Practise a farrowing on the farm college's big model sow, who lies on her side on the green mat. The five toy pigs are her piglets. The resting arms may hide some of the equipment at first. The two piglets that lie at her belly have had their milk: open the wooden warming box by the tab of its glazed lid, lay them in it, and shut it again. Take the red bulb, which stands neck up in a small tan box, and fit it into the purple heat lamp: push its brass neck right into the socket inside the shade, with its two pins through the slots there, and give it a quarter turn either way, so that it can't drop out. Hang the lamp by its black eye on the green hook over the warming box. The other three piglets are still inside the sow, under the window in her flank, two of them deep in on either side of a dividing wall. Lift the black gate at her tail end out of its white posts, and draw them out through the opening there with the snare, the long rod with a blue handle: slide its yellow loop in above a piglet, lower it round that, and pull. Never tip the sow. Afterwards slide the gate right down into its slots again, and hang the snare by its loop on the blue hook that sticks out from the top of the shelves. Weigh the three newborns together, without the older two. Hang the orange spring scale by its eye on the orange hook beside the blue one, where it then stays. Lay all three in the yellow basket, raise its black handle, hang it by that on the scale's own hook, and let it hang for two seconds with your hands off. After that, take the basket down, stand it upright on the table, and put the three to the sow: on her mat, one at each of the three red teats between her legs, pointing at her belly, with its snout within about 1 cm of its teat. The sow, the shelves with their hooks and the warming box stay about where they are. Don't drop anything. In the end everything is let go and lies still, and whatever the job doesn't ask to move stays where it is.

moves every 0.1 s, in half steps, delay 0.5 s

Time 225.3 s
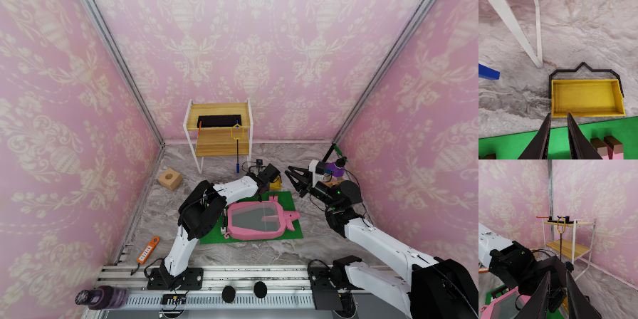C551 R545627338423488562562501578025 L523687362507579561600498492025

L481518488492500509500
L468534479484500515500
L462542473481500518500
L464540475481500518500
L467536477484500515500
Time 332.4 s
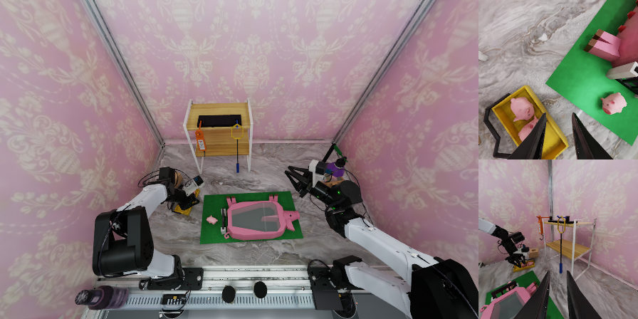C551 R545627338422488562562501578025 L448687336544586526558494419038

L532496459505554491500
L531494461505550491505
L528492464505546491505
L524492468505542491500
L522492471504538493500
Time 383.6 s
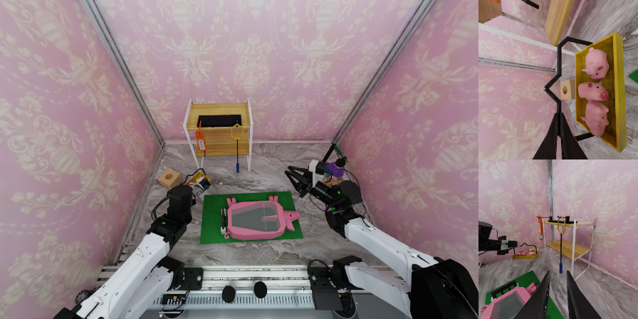C551 R545627338422488562562501578025 L438654338467540585540588474006

L458534469497460509496
L465542473495470512496
L469544477495478512495
L474540478496484513495
L475538480495488514496
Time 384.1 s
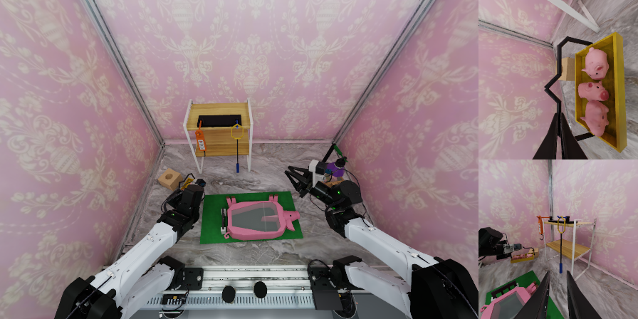C551 R545627338422488562562501578025 L431662333444545570549586483006

L477534481496488516495
L478532482496490516496
L478530482496490516495
L478528482495492514495
L478528482495492514495
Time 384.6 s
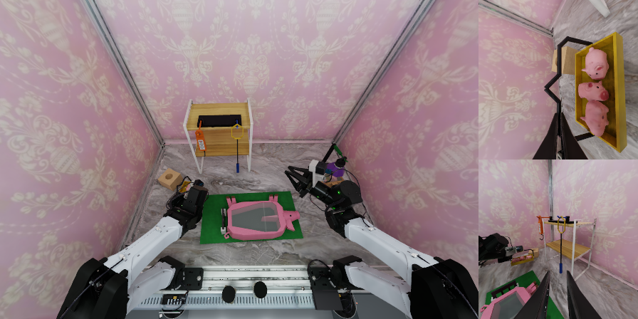C551 R545627338422488562562501578025 L429668332438547563552585488006

L478524482495492514495
L478522482495492514495
L478516482494492516495
L478514480494492516495
L477516478494492516495
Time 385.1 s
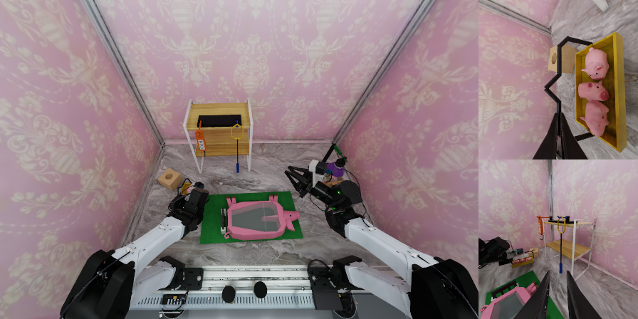C551 R545627338422488562562501578025 L429672332437546563552585489006

L477516478492492517495
L477516478492492517495
L477514478492492517495
L477514478491492516495
L477514478491492516495
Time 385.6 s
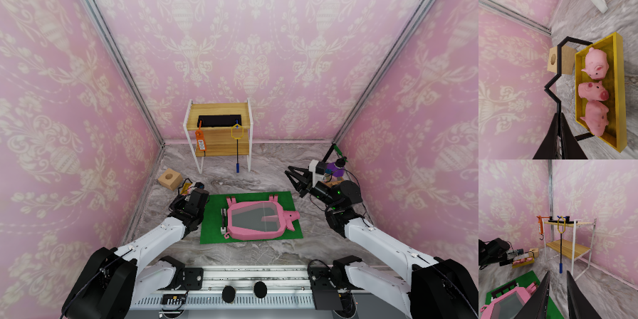C551 R545627338422488562562501578025 L429673332438546563552585490006

L477514478491492516496
L477514478491492516495
L477514478491492516496
L477514478491492516495
L479514481492492514495
L485510484493494513496
L490504490496496507495
L493500493497498506496
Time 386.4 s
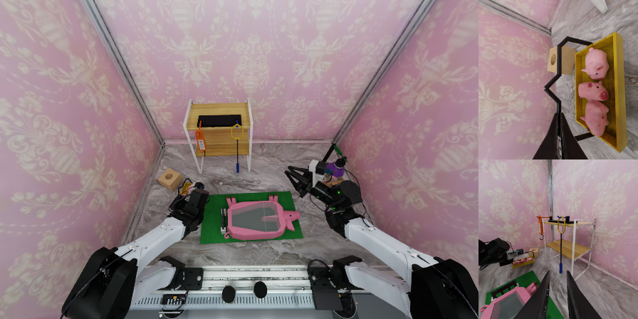C551 R545627338422488562562501578025 L429673332437546563552585491006

L493500493
L495502493
L495502493
L495500493
L494500495
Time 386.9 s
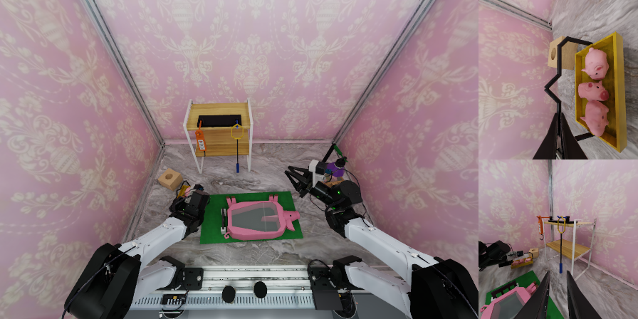C551 R545627338422488562562501578025 L427674330434544560548587490006

L494500495
L494500495
L497502494
L497500494
L496500496
R504508501497498497500 L494512495
R510516501495498493500 L494522495
R521532503490494485500 L497528494
R528546505486492479500 L499528499
R537562504482488470500 L500520503
R540568501480482465500 L499514504
R524552498485482472500 L499506504
R522562493482480472500 L499506501
R525572493478480471500 L499510501
R534576496476480467500 L499510501
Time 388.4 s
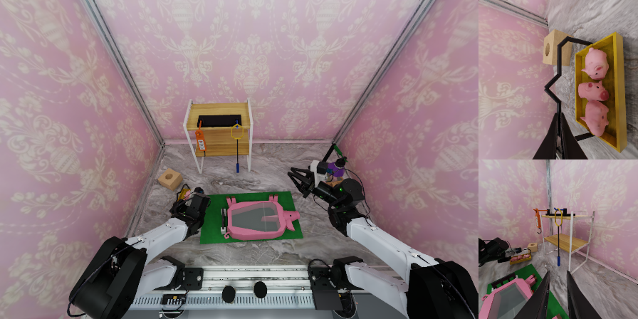C551 R549633340422497562562502578025 L426679329433545559547587487006

R539576496476482467500 L497504500
R531576488476480470500
R528574482475480471500
R523568481478480474500 L496504499498500496496
R523558481479480478500 L494504497497500492495
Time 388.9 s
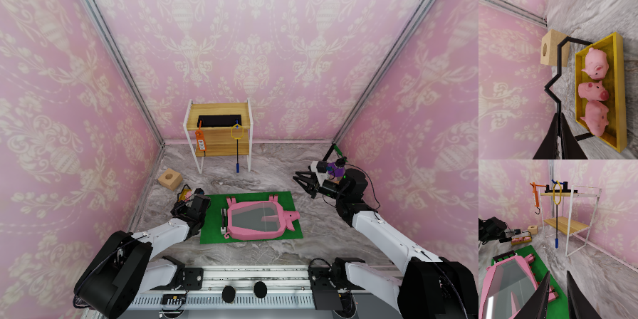C551 R557643342420517557558499582025 L426681330433544560547587489006

R520550481482484481500 L492506500495500482496
R521544484484486482500 L489508500493500472496
R518538484487490485500 L486510503491502459495
R517532488488492486500 L489510506488506451496
R514526488488494489500 L495514509487508444496
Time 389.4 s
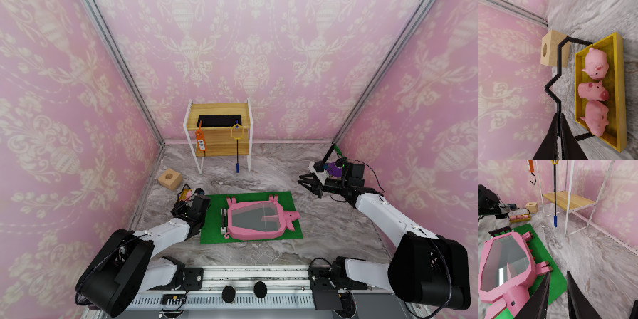C551 R565655343421540547551499586025 L426682330433544560547587489006

R511520491491494492500 L502516513485512443496
R507514493491496495500 L508520512486516441495
R504510493493496499500 L512522511485518440495
R501504493494498500500 L514522508486518438496
R501502493 L519524506486520438495
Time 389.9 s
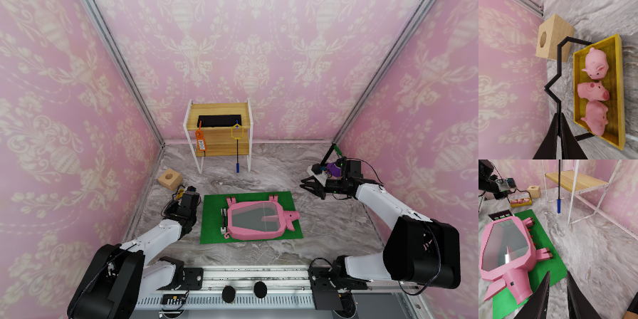C551 R569662342423550539546500589025 L420683329438556555563577492006

R501502496 L521526506486520438495
R501502496 L523526508488520440496
R500500494 L527528506489520441496
R500502494 L528528502488518442496
R501500496 L531526499488518445496
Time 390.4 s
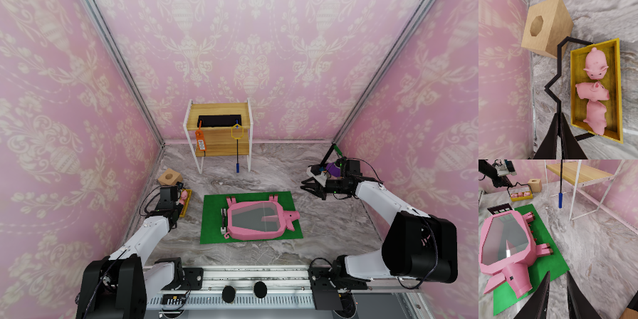C551 R570664342424554537544500590025 L415685330459576551585552491006

R500500494 L532526495488518448496
R500500494 L534524490490518452496
R500502494 L535524489490516455496
R500502494 L536522487490516458496
R500500494 L536520487490516461496
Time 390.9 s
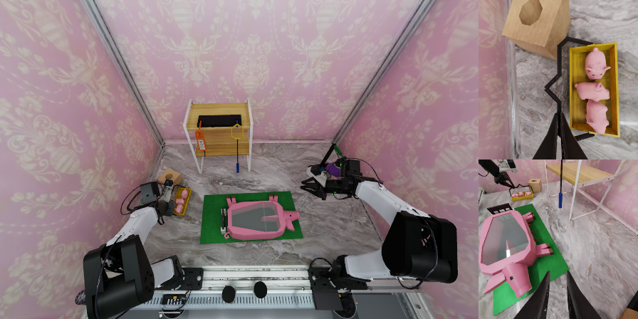C551 R570664342424554537544500590025 L412689332485586548597523489006

R500500494 L533518485489516465496
R500502494 L535516483490514469496
R500502494 L532514483490512472496
R500500494 L532512483492512473496
R500502494 L530510482492512479496
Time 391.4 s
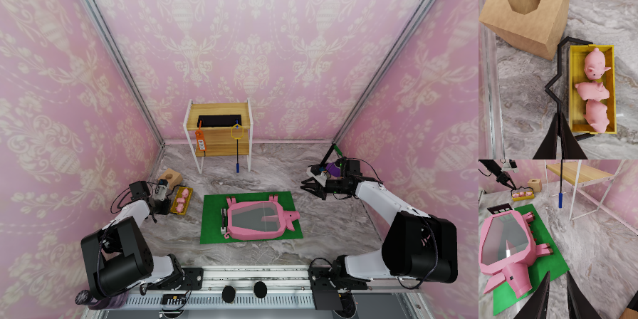C551 R570664342424554537544500590025 L412692333504589546599502488006

R500500494 L530508482492510482495
R500502494 L530506482492510485496
R500502494 L529506483492510485495
R500500494 L528506485494510486496
R500502494 L528506485494510486496
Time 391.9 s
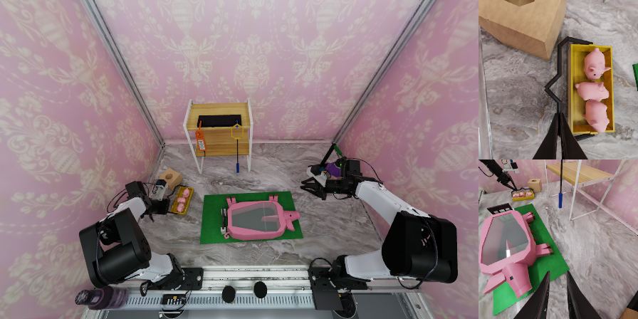C551 R570664342424554537544500590025 L412693334514588545599492486006

R500500494 L526506486494510486496
R500502494 L526506486494508486496
R500500494 L526506486494508486496
R500500494 L526506486494508486496
R500500494 L525506485494508486496
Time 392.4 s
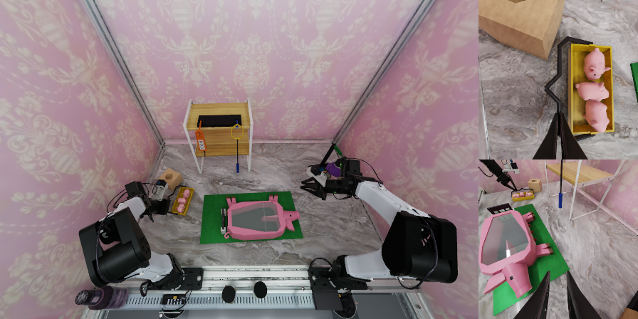C551 R570664342424554537544500590025 L412693334515588544598490485006

R501500496 L525506485494508486496
R500502494 L522504488495508487496
R501500496 L519504488495508490496
L518504489495506490496
L517504491495506490495
L517504491497506492496
L515504490497506492496
L515504490497506492496
L515504490497506492496
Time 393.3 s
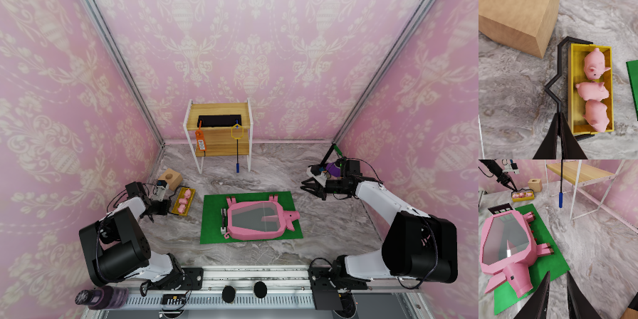C551 R570664342424554537544501590025 L414694333518588544598488484006

L515504490497504492496
L515504490497504492496
L514502491497504492496
L512502492495504493496
L511502494497504494496
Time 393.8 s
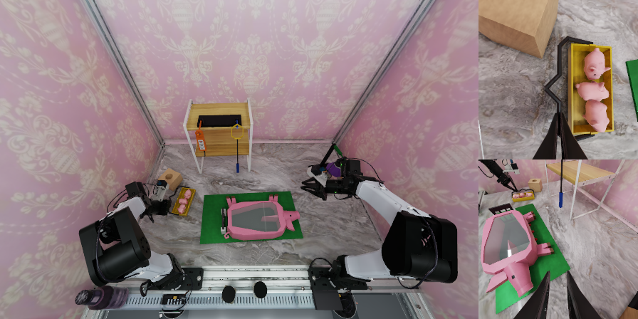C551 R570664342424554536544501590025 L414694333518588544598488484006

L511502494497504494496
L510502495497504494496
L510502495497502494496
L510502495497502494496
L508502494497502494496
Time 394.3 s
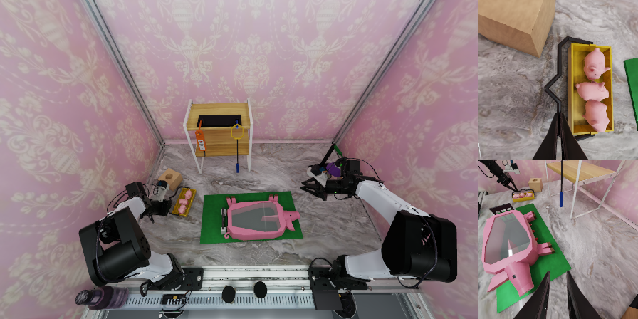C551 R570664341424554536544502590025 L414694332519588543598487483006

L508502494497502494496
L510502495497502494496
L510502495497502494496
L508502494497502494496
L508502494497502494496
L510502495497502494521
L510502495497502494521
L508502497498502496516
L504498501
L503496503
L503496503
L501484496
L498470490
L496448480500502500500
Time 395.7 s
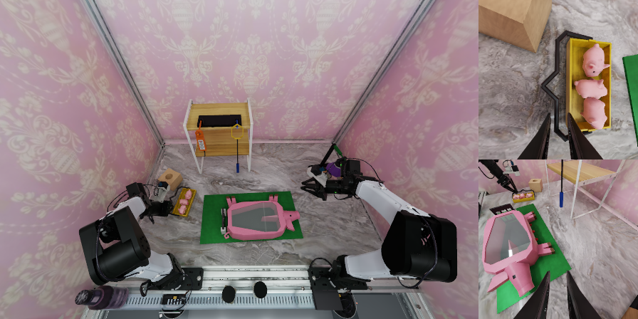C551 R570664341424554536544502590025 L415695331521589540597484483025

L495428479500504503500
L514432488490506510506
L534454490478506515506
L548478490467504518507
L549486488464500518500
L535488489467494518505
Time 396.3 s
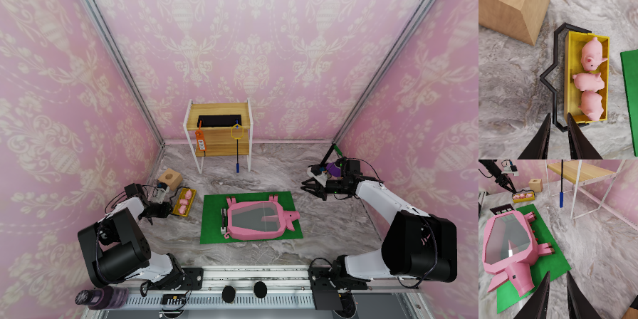C551 R570664341424554536544502590025 L415692328522590538597483484025

L525490491471490517500
L512496490478490512500
L510496490481490512500
L508494494485492510500
L510492498486494509500
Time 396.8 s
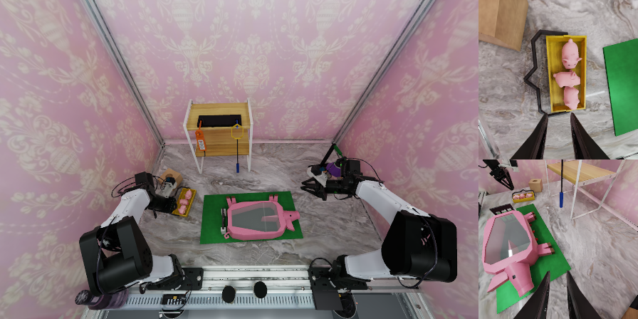C551 R570664341424554536544502590025 L423685328515596524597491477034

L514492499486494509500
L513492498486494509500
L508492500490494507500
L504494498492494506500
L504494498493494505500
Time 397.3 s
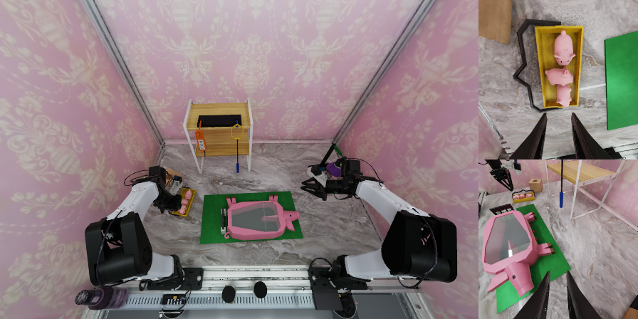C551 R570664341424554536544502590025 L427685327507599512598496479036

L503494500494496503500
L503494500
L500494500
L500494503
L500492503
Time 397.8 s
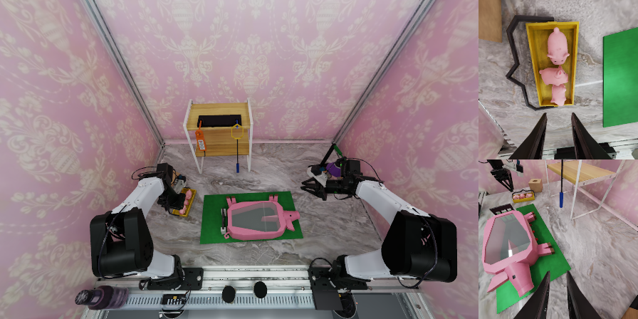C551 R570664341424554536544502590025 L429685327503600505598498479036

L500494503
L500494503
L500494503
L500494503
L500494503
L500494503
L500496503
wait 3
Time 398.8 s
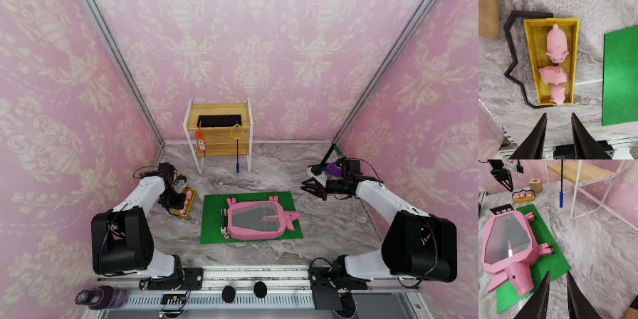C551 R570664341424554536544502590025 L429685327502600503598499480036

L500512506
L499524510
L501536514
L498542517503498500500
L499542513
L500542508
L500540506
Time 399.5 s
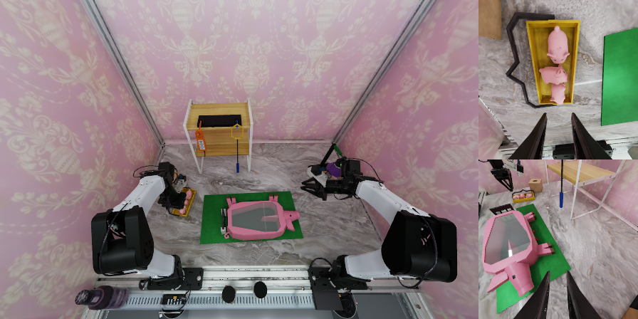C551 R570664341424554536544502590025 L429685327502600503598499481036

L500538503
L501536501
L501534501
L501532501
L500530500
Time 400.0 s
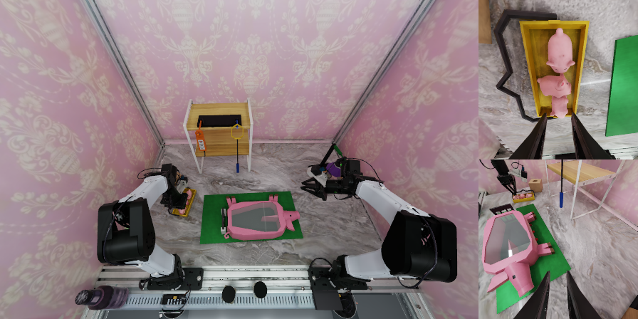C551 R570664341424554536544502590025 L429691329502600502598499482036

L500524497
L501518496
L501512496500500500495
L500512494500500500495
L501512493500500500495
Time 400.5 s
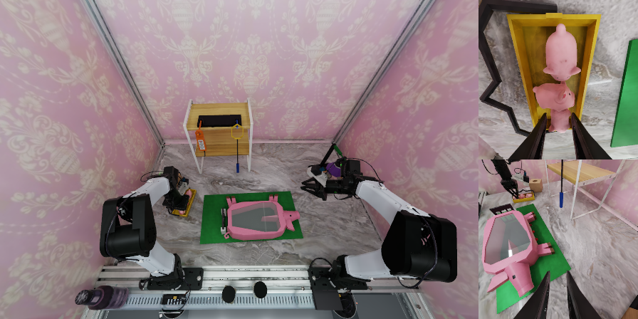C551 R570664341424554536544502590025 L429696330502600503598499482036

L501512493500500500495
L501512493499500499495
L501510493497500500495
L501510493497500500495
L501510493500500500495
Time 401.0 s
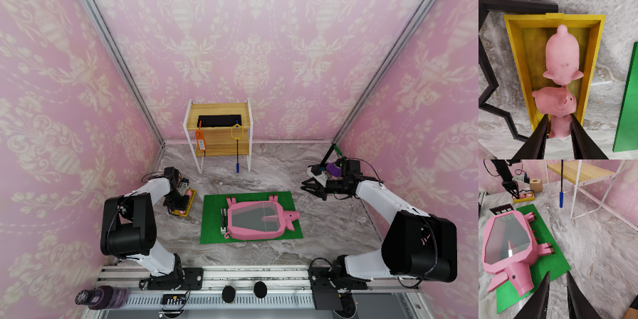C551 R570664341424554536544502590025 L429697330502600504598499482032

L501508496500500500495
L501508496500500500495
L501508493500500500495
L501508493500500500509
L501494493
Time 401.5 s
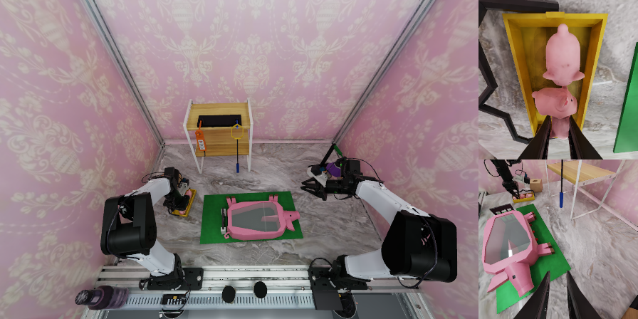C551 R570664341424554536544502590025 L429697330501600503598499482024

L501480493
L501450496
L503422497
L528408499
L552408494
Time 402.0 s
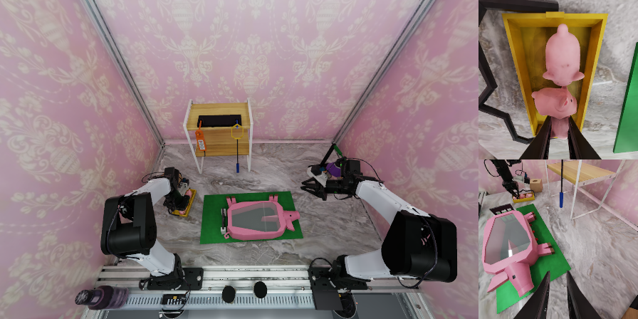C551 R570664341424554536544502590025 L429697330501600503598499482023

L575434487
L583456484
L582468486496494499500
L556476489499492499500
L555476496501488499500
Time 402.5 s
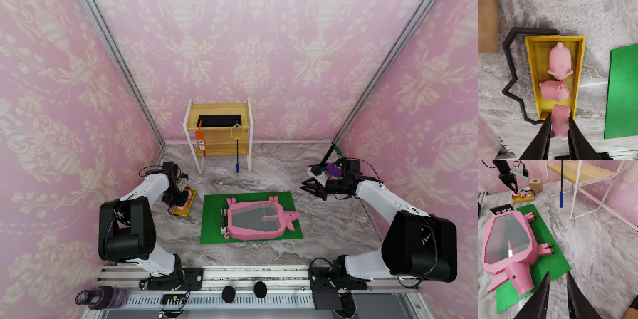C551 R570664341424554536544502590025 L431687332501600505598500481023

L559480501501488499500
L575478504501488499500
L561484505500492497500
L558494505497486497500
L561498508496484496500
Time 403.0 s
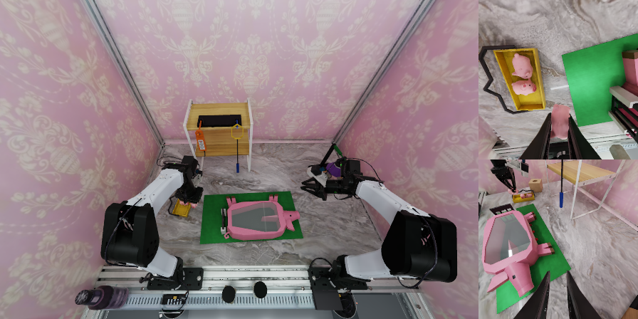C551 R570664341424554536544502590025 L448680331501600503598499478023

L578496510497484494500
L564496507500488494500
L563498509498484493500
L567500513497482492500
L581502521497480489500
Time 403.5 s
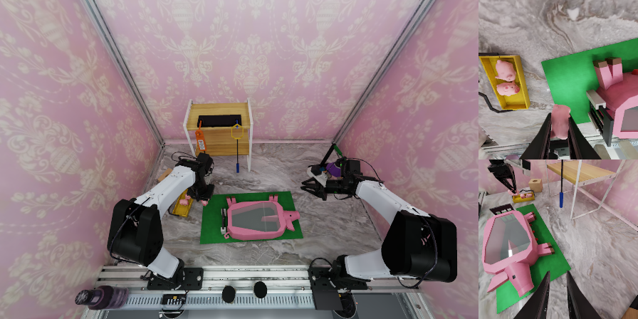C551 R570664341424554536544502590025 L461677333502600504598499482023

L566504512498484490500
L565504509497484489500
L571502514497482489500
L587502524498482487500
L568504514498486490500
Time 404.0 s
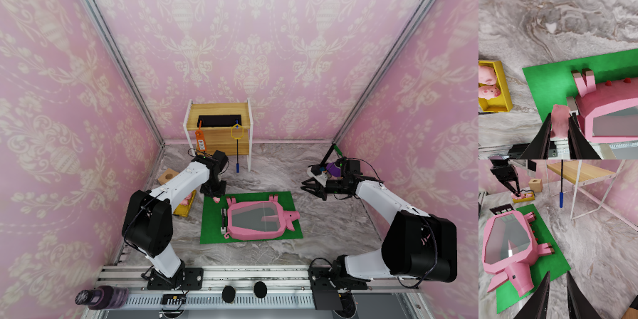C551 R570664341424554536544502590025 L475676336504600505599497488023

L567508507497488492500
L570508513497488492500
L579508521498488493500
L584514518497490494500
L585516511496492496500
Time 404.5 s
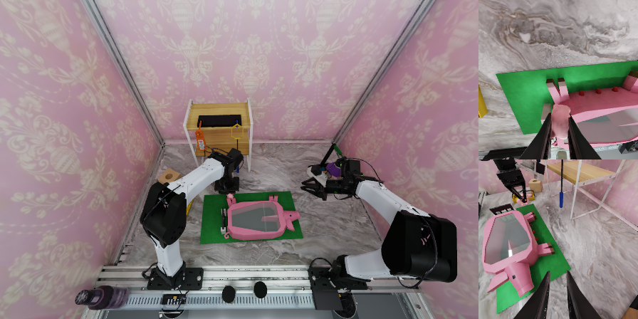C551 R570664341424554536544502590025 L490676339508600505600492496023

L567514507496492496500
L567516507496494499500
L567518507496494499500
L551514507
L545520504
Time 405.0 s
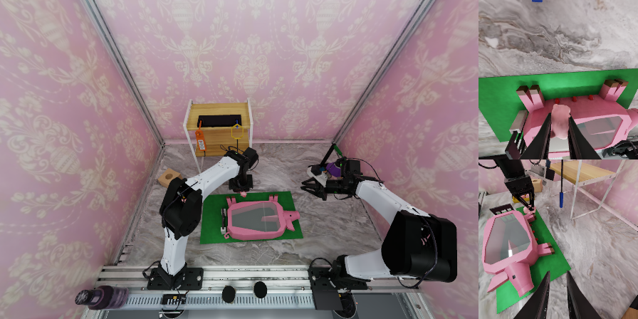C551 R570664341424554536544502590025 L505678343511599506599489501023

L537518501494498503500
L536514506
L524524503
L514532497494498503500
L511528497
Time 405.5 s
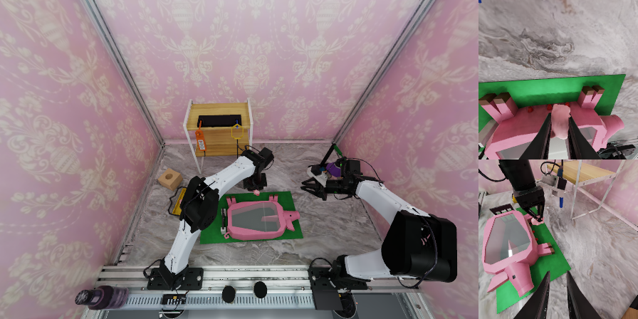C551 R570664341424554536544502590025 L520680345513599506599486502023

L507530498
L504526501
L503526503
L501530501
L500536500
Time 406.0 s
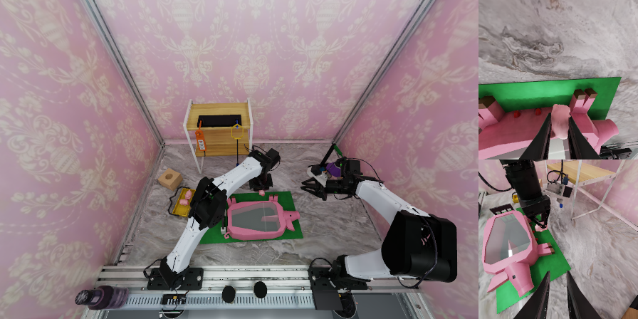C551 R570664341424554536544502590025 L526683346513599505599487503023

L499538499
L499536499
L499528499
L501522501
L500520500
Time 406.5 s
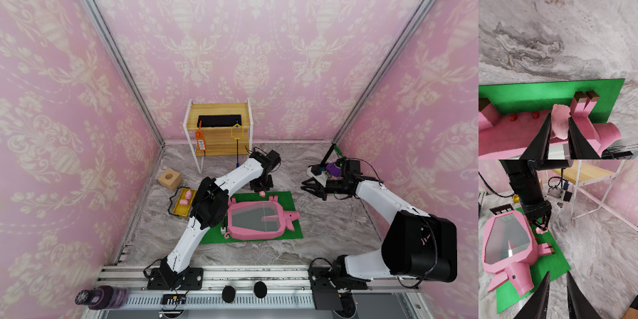C551 R570664341424554536544502590025 L527685346513599505599487504023

L499520499
L499520499
L499520499
L499520499
L499520499
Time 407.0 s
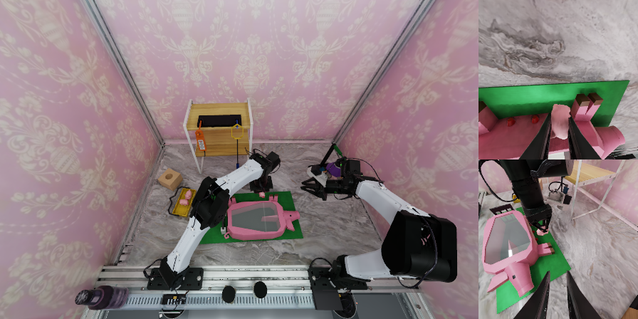C551 R570664341424554536544502590025 L527687346513599505599487504023

L499520499
L497520497
L497514497
L499506499
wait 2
L501508499
L501518499501500501500
L500524497
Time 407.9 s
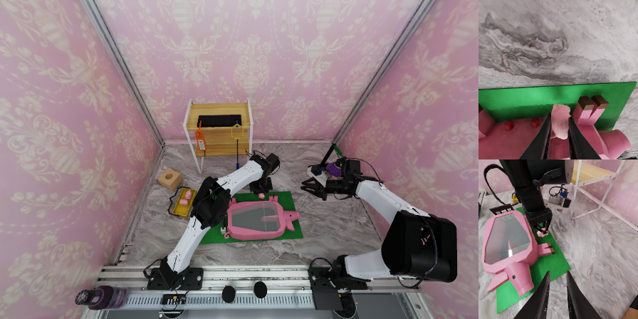C551 R570664341424554536544502590025 L526690346512599504599488504023

L503528497
L503524500
L503520503
L503516503
L503516500
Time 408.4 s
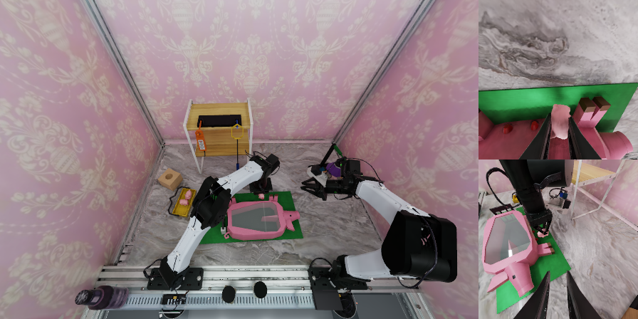C551 R570664341424554536544502590025 L526691346512599504599488504023

L503512497
L503508494
L501504496
hold
hold
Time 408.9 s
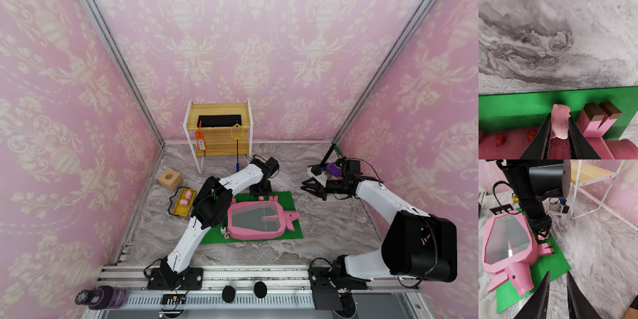C551 R570664341424554536544502590025 L526696345512599504599488504023

hold
L500498497503502500514
L500498497501502501514
L499494499501500501508
L499486504
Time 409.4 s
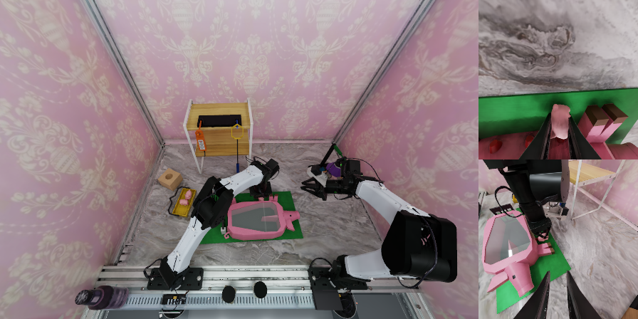C551 R570664341424554536544502590025 L527697345512599504599488504023

L499486504
L499488504
L500472506
L499456507
L497432509
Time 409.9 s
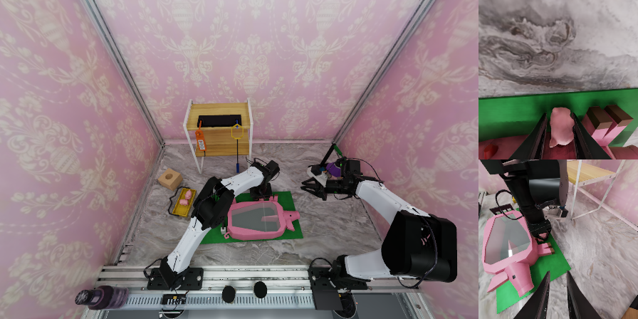C551 R570664341424554536544502590025 L527699344512599504599488504036

L496412510
L472408501
L446412491
L420426478
L404430480
L403436484507502495500
L435446497510504493500
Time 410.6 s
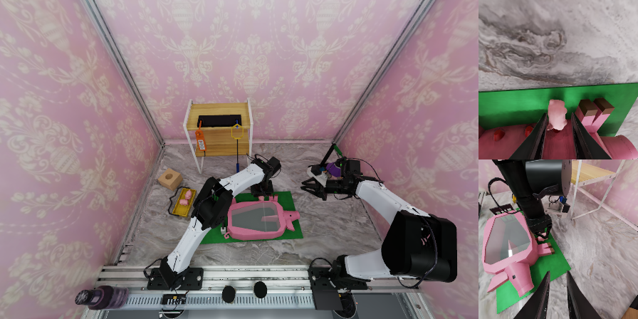C551 R570664341424554536544502590025 L528693345512599504599488504036

L442454498510506493500
L439460495510506493500
L422460487508506494500
L437456494508504491500
L441456499510504490500
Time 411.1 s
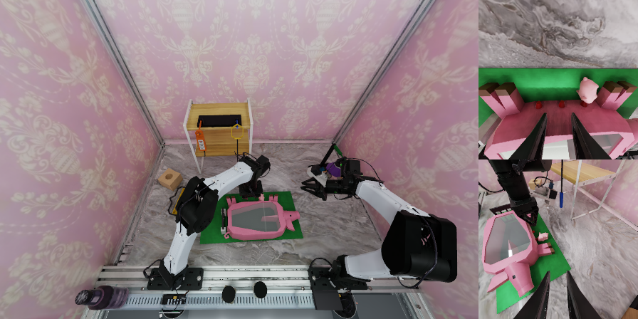C551 R570664341424554536544502590025 L512686338508600501599492506036

L438462497510506490500
L422468490507506493500
L437468494507506493500
L439468498508506491500
L436472495507508493500
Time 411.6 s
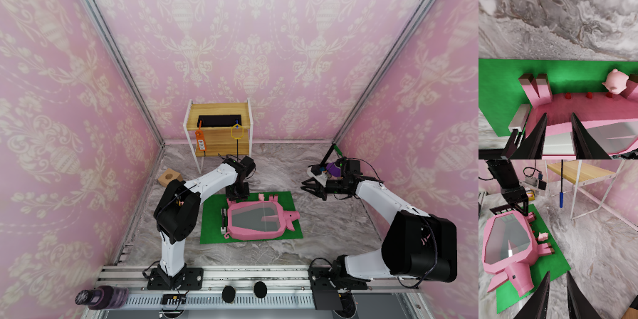C551 R570664341424554536544502590025 L498683335508600501599492506036

L420476492507508493500
L438474497508508494500
L438476497508508494500
L435478497508510494500
L421482495505508494500
